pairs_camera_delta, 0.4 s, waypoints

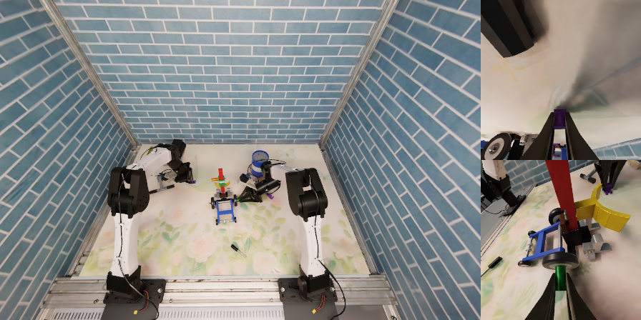R 5 184 847, -84 50 19, -13 -53 84, 15. L -257 107 929, 25 60 76, -7 -77 63, 15. Camera 801, 1 -64 -77

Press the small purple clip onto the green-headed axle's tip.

R: position x=+0 y=+0 z=+0 rotation rx=+0.1 ry=+0.0 rz=+0.0 grip=-2 | L: position x=+11 y=-7 z=-29 rotation rx=+12.0 ry=+7.0 rz=+9.9 grip=-15
